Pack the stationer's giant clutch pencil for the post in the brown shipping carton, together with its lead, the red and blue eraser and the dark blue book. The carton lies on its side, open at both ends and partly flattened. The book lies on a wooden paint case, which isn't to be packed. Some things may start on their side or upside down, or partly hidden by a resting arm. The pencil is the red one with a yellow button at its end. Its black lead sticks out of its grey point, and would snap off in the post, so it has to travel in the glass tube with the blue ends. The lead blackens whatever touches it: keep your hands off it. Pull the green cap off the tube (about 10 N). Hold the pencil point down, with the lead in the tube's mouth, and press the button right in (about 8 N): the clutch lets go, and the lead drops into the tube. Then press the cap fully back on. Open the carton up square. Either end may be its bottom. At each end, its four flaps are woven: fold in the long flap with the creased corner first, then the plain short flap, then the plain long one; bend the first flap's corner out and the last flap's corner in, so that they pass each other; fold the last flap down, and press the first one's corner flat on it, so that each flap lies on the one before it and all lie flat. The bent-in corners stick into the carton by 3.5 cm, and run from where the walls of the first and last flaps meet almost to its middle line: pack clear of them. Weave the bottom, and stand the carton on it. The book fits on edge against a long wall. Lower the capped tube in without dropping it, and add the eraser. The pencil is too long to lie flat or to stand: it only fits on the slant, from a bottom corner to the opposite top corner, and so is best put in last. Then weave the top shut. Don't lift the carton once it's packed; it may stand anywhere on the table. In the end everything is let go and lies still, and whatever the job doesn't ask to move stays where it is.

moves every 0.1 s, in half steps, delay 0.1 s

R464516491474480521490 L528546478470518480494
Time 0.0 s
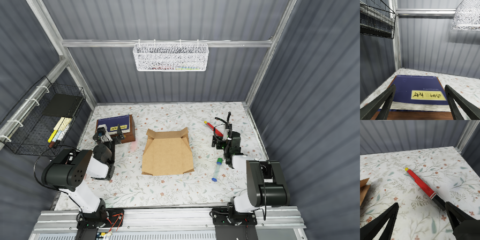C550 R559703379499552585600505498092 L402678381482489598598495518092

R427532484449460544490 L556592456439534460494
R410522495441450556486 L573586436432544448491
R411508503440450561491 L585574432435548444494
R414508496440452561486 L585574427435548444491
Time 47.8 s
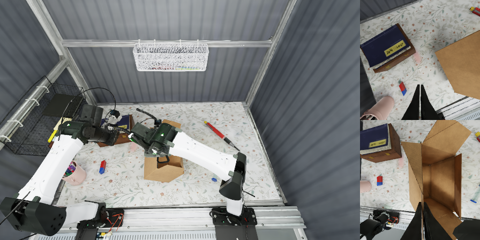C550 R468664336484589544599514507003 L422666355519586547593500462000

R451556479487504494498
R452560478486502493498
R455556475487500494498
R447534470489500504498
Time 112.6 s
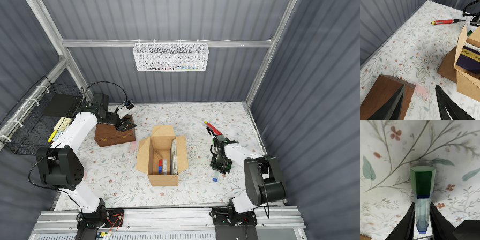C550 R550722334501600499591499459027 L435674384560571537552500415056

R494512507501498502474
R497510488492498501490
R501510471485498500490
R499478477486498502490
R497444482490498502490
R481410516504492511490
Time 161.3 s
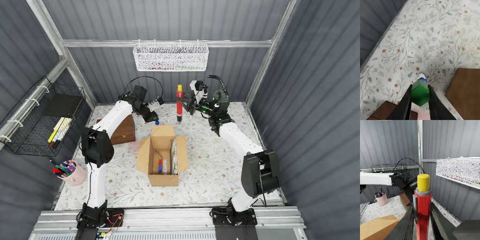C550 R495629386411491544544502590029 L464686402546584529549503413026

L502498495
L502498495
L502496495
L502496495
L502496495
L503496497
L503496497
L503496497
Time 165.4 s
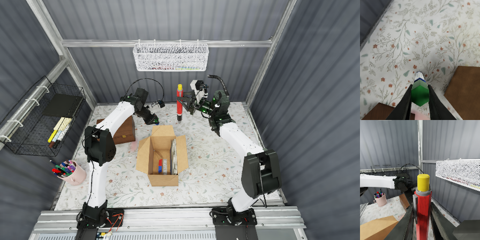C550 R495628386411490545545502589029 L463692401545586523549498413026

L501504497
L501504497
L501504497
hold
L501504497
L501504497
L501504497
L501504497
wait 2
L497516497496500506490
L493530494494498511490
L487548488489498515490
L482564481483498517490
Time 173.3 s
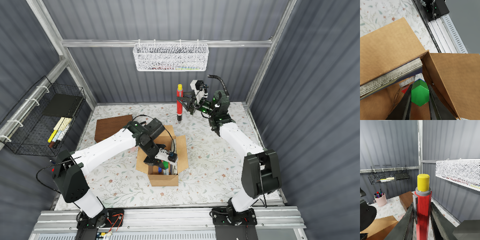C550 R495628386411490545545502589029 L481684326544587478458498409026

L496512500
L495508498504502500490
L495508498
L495506498504502500490
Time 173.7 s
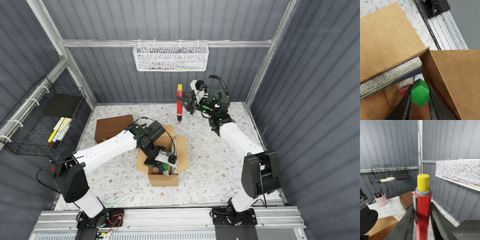C550 R495628386411490545545502589029 L480688326543587477458497409026

L495504498
L497498499
L498494501
L498492501
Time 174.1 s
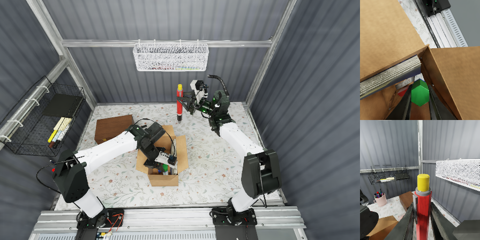C550 R495628386411490545545502589029 L480689325543587477458497410026

L498492501
L498492501
L497492499
L497492499
L497492499
L497492499
L497492499
L497492499
L497492499
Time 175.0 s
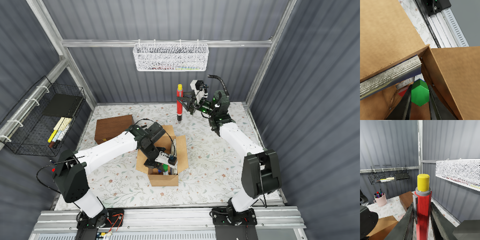C550 R495628386411490545545502589029 L480689325543588477457497410026

L498492501
L498490501
L500490500
L500492500
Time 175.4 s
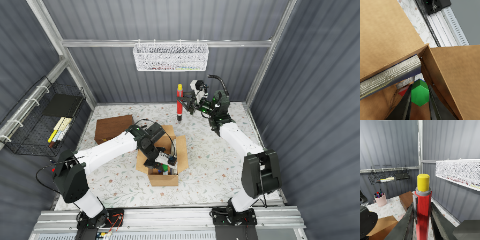C550 R495628386411490545545502589029 L479689325542588478457498410026

L500492500
L500492500
L500492500
L500492500
L500492500
L500494500
L500496500
hold
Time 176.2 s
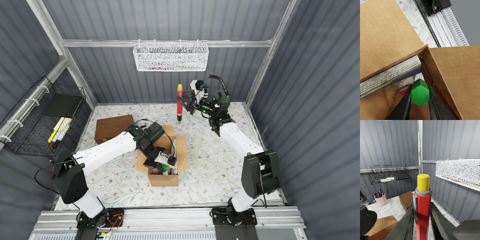C550 R495628386411490545545502589029 L479689325543588479457499410026

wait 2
L503506503
L506514504501500497490
L508522503
L508528503
L506528500
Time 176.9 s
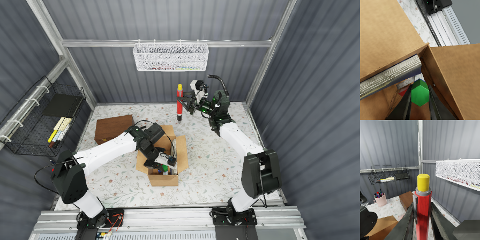C550 R495628386411490545545502589029 L479691325543588479457500410026

L504528499498500501490
L504522499
L504512500
L503512501
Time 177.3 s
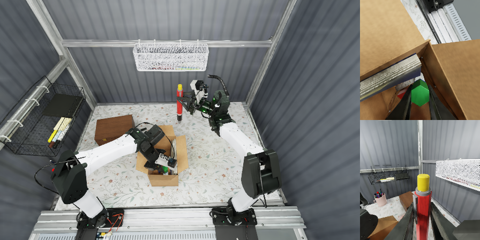C550 R495628386411490545545502589029 L480693325544588479456500410026

L504512499
L497514493493498505517
L490516487492500507517
L490494487490500508515
L491472488492498507500
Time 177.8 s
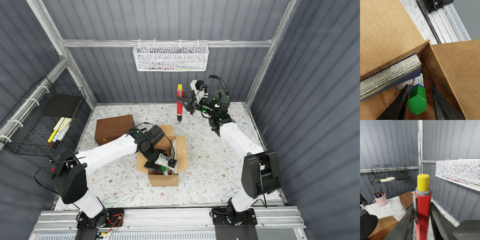C550 R495628386411490545545502589029 L479693325543588478456499410042

L488450487490498508500
L488434486490498508500
L488414486490496508500
L488398487490494508500
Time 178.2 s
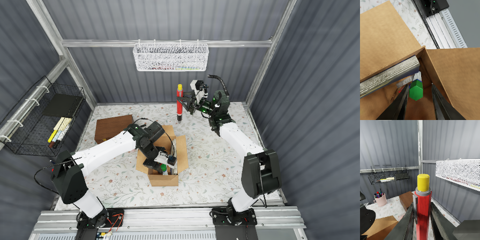C550 R495628386411490545545502589029 L479685324542588477456498410042

L489382511497480503500
L486380529502466499500
L452424541496444501493
L420462547493426505493
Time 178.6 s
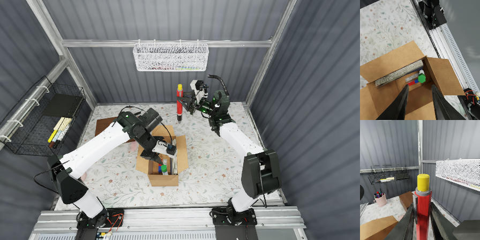C550 R495628386411490545545502589029 L480665327548586484463504407040

L393496551490414506490
L392510552491412506493
R504520511488506496490 L399518560493410505490
R509540522476512494490 L404518567494410502494
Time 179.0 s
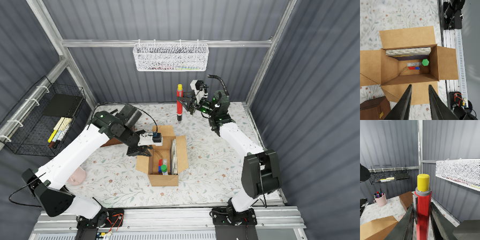C550 R495628386411491545545502589029 L462662334550587504506501400026

R509492516473528498490 L405516570496410501491
R508434503477542501490 L402514572498408501494
R493416462477552503490 L401512570500408500491
R483412421478556504490 L398512569500408500494
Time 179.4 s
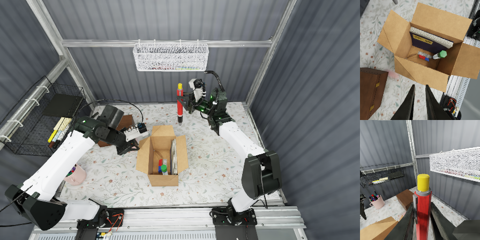C550 R494626388419499559559512580029 L446663342544587524548500412015

R482450402473558507490 L396510570502408499493
R487492415464560506490 L395510570502408499500
R494534436457564505490 L399512566500414500490
R499558444454566503490 L404514560500422500493
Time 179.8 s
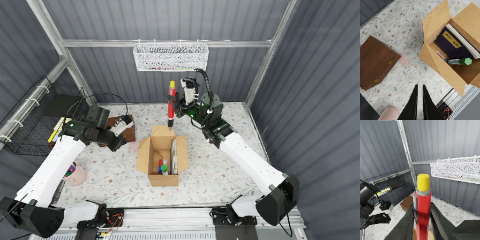C550 R485615368432501574572522566029 L431664350530587540580499440000

R497568439456564503490 L434512544500446500500
R500566429460562503490 L461510531500466500500
R500568435465558503490 L480508521501482502500
R499572444468554502490 L486508519501486502500
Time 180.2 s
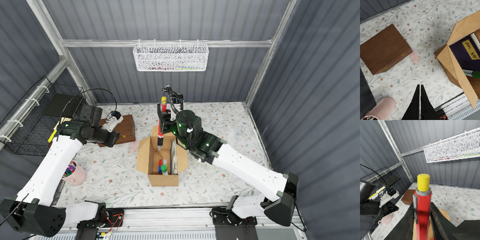C550 R477626354449519584584532543029 L424665353523587544590499456000

R511584478471552497490 L488508518501488502500
R520598501473550491490 L489508515501490502500
R529604514474548489490 L489508515501492502500
R529602514476546488490 L489508515501492502500
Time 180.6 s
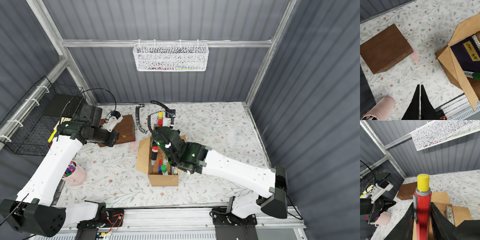C550 R476640351469533589592533520029 L424665353522587545590499457000

R524592512479540491490 L489506515501492502500
R518586508479536491490 L489506515501492502500
R516578507480530493490 L489506515501492502500
R516572509482526492490 L489506515501492502500
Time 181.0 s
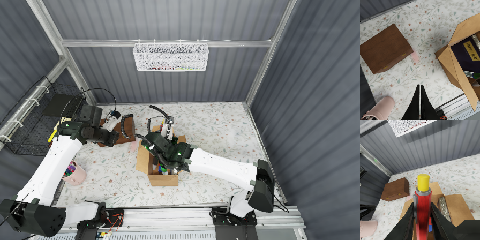C550 R476655353486545588596529501029 L424665353522587545590499457000

R520568507482522492490 L489506515501492502500
R522566506484522491490 L491508514501492502500
R521564504484520491490 L494508511
R523566508484520491490 L497508508
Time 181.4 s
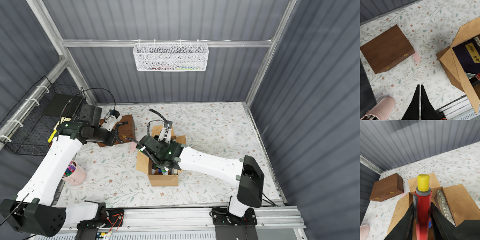C550 R476664353493552585596526492029 L423665354521586546591500460000

R523568510482518492490 L500506504
R521570509482518492490 L500506504
R520570507480516493490 L499508503
R519570505479516491490 L501508502
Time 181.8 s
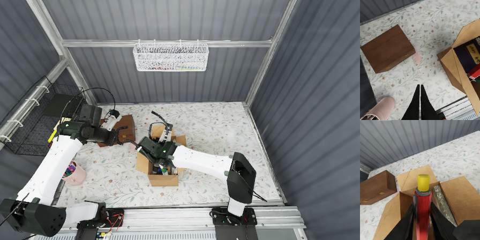C550 R478675355501559581596523482029 L422665355520586547592500461000

R518568508481514490490 L501508502
R519566510483514490490 L501506502
R517546506487510490490 L501504504
R517526500493508492490 L501504504
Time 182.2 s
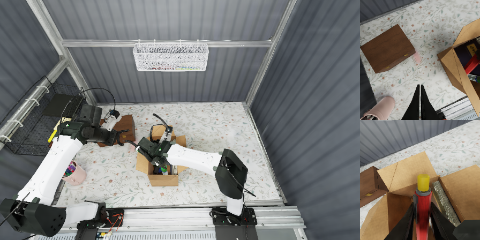C550 R479686357508566575595518474029 L422665355520586547592500461000

R514510498495504493490 L501504504
R514502497498504494490 L501504504
R514504498497502493490 L501504504
R516504498497502493490 L501504502
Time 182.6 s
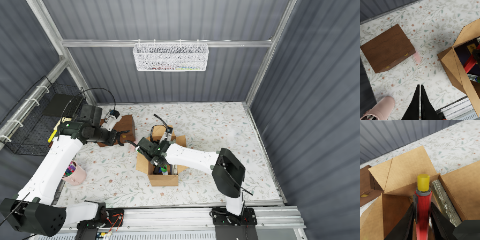C550 R479686357508567574594518473029 L422666355520587546592500461000

R516504498497502493490
R516504498497502493490
R516504498497502493490
R516504498497502493490
R516504498497502493490
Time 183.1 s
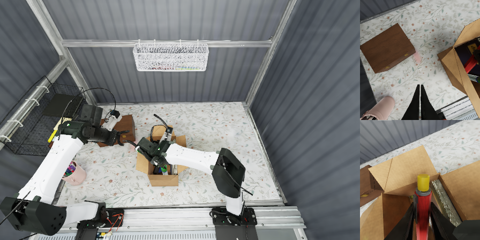C550 R479686357508567574595518473029 L422666355519587546592500461000

R514504498497502493490
R511502500
R506500500
hold
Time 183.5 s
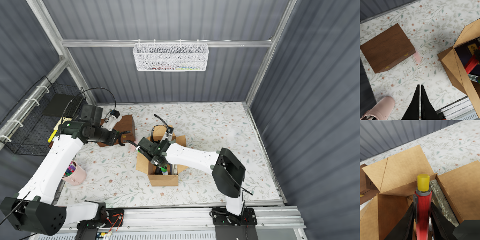C550 R480687356510568573595515472029 L422666355519587546592500461000

hold
hold
hold
R500512500496502501490
R497522497493504503490
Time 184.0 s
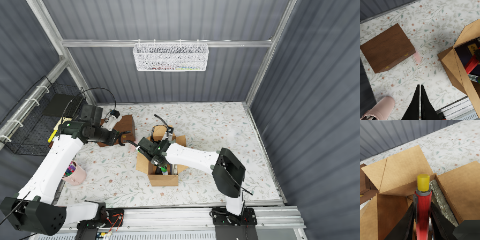C550 R480687356511568573595515472029 L422666355519587546592500461000

R497532497488504503490
R497538497486504502490
R497538497486504502490
R497536497486504503490
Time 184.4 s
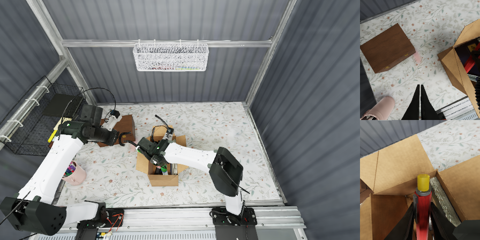C550 R480690356511571569594515469029 L422666355519587546592500461000

R496534495486502503490
R496534495486502503490
R497534497486502502490
R498534501487504501490
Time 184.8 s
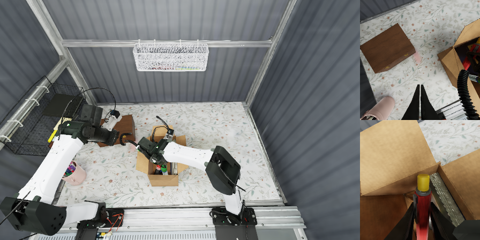C550 R480695356512575565593514467029 L422666355519587546592500461000

R500526500491502499490
R499520498494502500490
R505520491494500496515 L509498501502510499500
R512520487493500492515 L517496500503520497500
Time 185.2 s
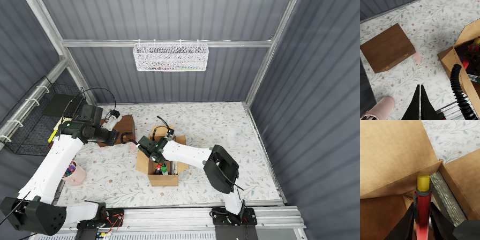C550 R480696357512577562593513465029 L422666355519587546592500461000

R512498487493500492514 L538496513505542496500
R510476487493500492500 L557496529505562496500
R511454489493500492500 L569496543504574494500
R516446485492498490500 L576488549508580493500
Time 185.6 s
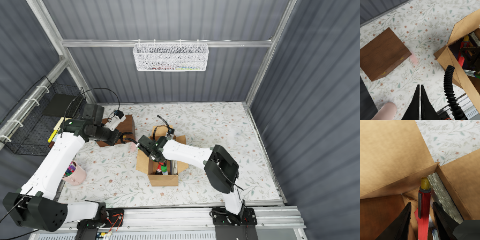C550 R480692356513578561593512464042 L428667359529587541582499443000

R520436481490498487500 L577484542507582491500
R523424478488496487500 L576484534507584491500
R487396490493484503500 L574486528504586490500
R452384500495472515500 L575492521500586489500
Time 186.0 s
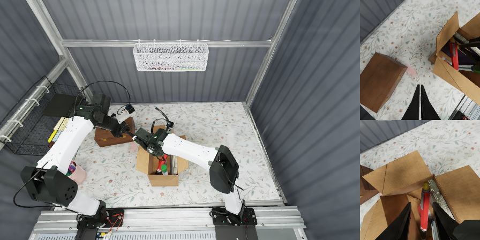C550 R480680356513578561593512465042 L435666367542585532561500421000

R458408504494454524492 L577494514497586488500
R475438503491438525492 L575494511496584489500
R504482499487428522488 L573492527500574489500
R504482500490420530492 L570488545506564487500
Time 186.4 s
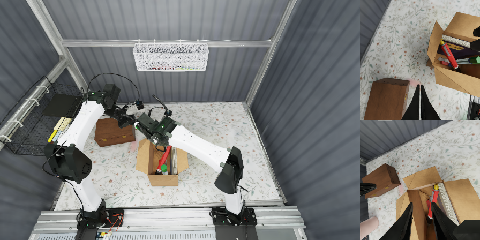C550 R477666359490581558595525483032 L447665378554583514524501403000

R495478498494414539489 L551492525502544488500
R483478496496410545493 L530498494496528491500
R479480496497408546489 L514502466489518494500
R479482491497408546492 L513496469491512493500
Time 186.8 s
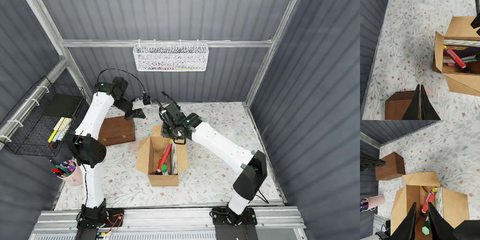C550 R483665361459580544591541510019 L451665384557582509509505400000

R482480488498408548490 L514494475493510494500
R488478481499408550494 L514494481495508493500
R493484503501424545488 L514494481495508493500
R497496525499436541492 L514494481495508493500
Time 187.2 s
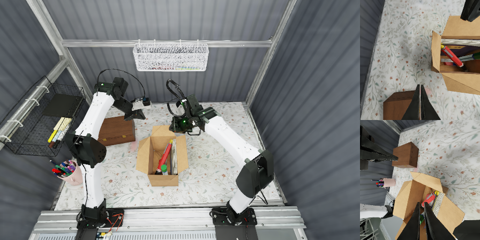C550 R487663365433571523573558535000 L451665383557582508508504400000

R488498518501454530500 L512494482495508493500
R484490498503466523500 L512494482495508493500
R480482476504474516500 L512494482495506493500
R477478475505480513500 L512494482493506494500
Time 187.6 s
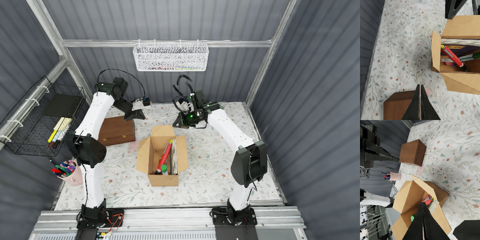C550 R488666370425565514564565541000 L451665383557582508507505400000

R482482481504484511500 L512494482493506494500
R483486483504486509500 L512494482493506494500
R483488483504486509500 L512492482495506493500
R483488485504488509500 L513492484495506493500
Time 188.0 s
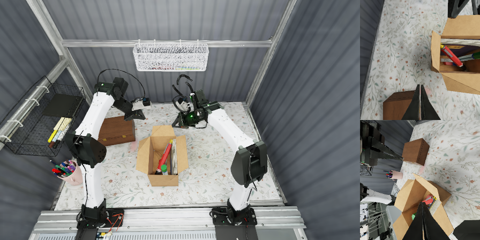C550 R488665370424564512562566543000 L451665383557582507507504400000

R483488485504488509500 L512494487495506493500
R483488485504488509500 L510494487495506493500
R483488485504488509500 L511494489498506494500
R483488485504488509500 L509496490498506494500
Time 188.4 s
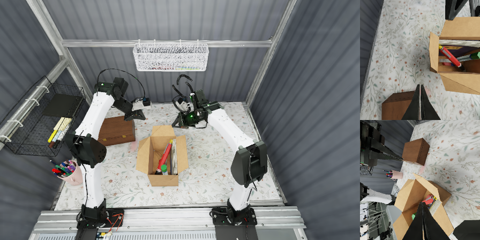C550 R488665370424564512562566543000 L452665382557582507507503400000

R483488485503488507500 L509498490496504495500
R484488487503488507500 L509498490496504495500
R487490488505490507500 L509498490496504495500
R489492489503492507500 L509498490496504495500
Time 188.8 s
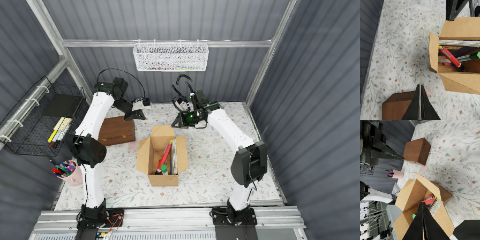C550 R487664369423563511561566544000 L452665382558582507507503400000

R489494489502492506500 L509498490496504495500
R489494489502492506500 L508498493497504497500
R490494491502492506500 L506500493
R490494491502492506500 L504500499
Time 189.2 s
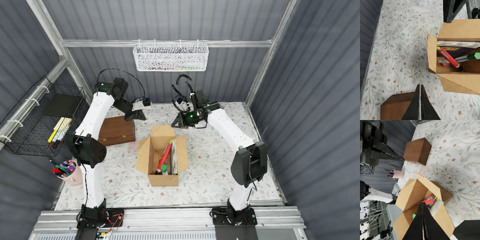C550 R487664369423563511560567544000 L453664381559581505505502400000

R490494491502492506500
R490494491504492505500
R490494491504494505500 L501506502
R491496493501494504500 L501506502
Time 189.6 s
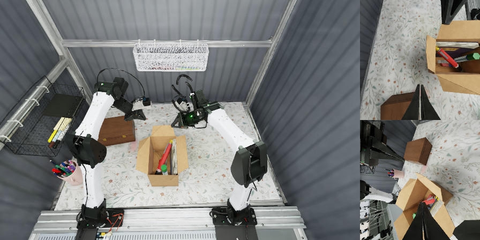C550 R487664369422562510560567545000 L453664381559581505505502400000

R491496493501494504500 L501506502
R493496492501494504500 L501506502
R493496494501496504500 L501504502
R487508501504496505500 L502502516506498498500
R481520507507496506500 L505500528511496496500
R478534509507496506500 L519522525507496497500
R474546506504496505500 L533544517
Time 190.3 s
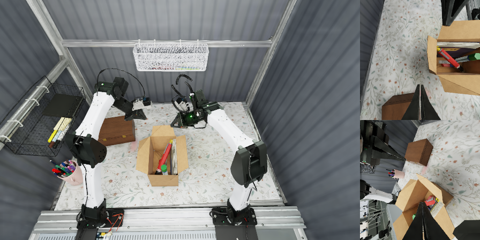C550 R486664369422561511558566547000 L453664382560580506505504400000

R477554503499496503500 L540556503498498501500
R479558502496496501500 L544546497503498501500
R486546502494498500500 L534518488506496500500
R489532500 L523502478507494501500
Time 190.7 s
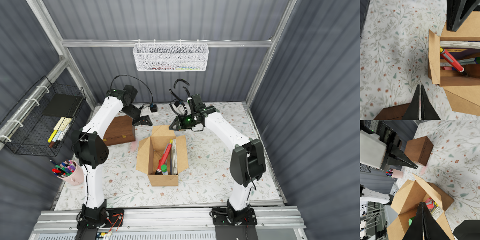C550 R484671370421561510557566548000 L460677380559581499502497400000

R491518499 L510476472509492501500
R492512497 L503460469511492500500
R492514497 L497456467511492500500
R494514496 L497460467510494503500
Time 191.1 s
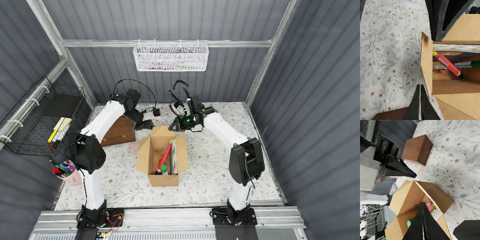C550 R483672370421561510557567548000 L463676374560580500503498400000

R494514496 L501474470508494503500
R494514496 L503484471508494503500
R494514496 L509496473505494502500
R494514496 L512500476505494502500
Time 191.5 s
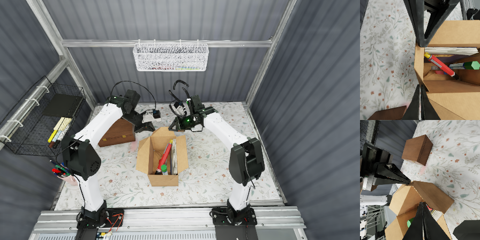C550 R483672370421561510557567548000 L465674369560580501503499400000

R494514496 L515506479503494503500
R494514496 L516514481501496504500
R497520488493498499500 L506512476498496505500
R503522481488498496500 L491508473493498509500
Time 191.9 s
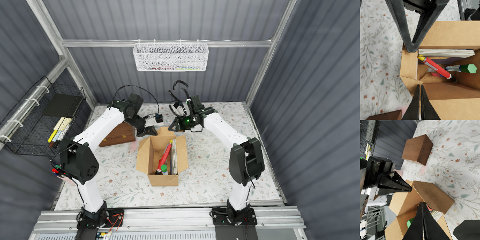C550 R483673370421561509557567548000 L468677364559580498502497400000

R516498481493498492500 L465476482497494514500
R529474480496498489500 L444448490501492519500
R556456484507502480500 L439432492509496527500
R583438492523504471500 L440434490512502534500
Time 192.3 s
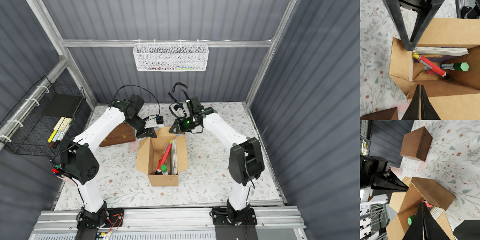C550 R484673367424564505559567545000 L466672362555583498502496400000

R618450489533508459500 L422458488511504532500
R646460487537512448500 L405480489508506531500
R659474482539512441500 L385506508507496523500
R662494478535514436500 L374506529512488514500
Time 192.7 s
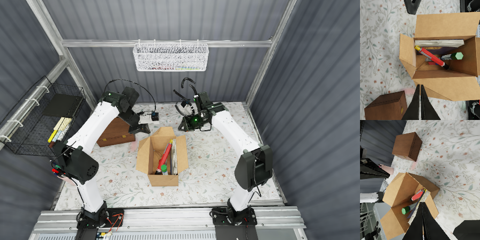C550 R501666367437575521572547551000 L456667362545589500501500400000

R664510475531514433500 L415530524513490510500
R665512477531514433500 L460556507509496507500
R657506473527514439500 L500568494507502506500
R649500468524516447500 L516566496509502505500
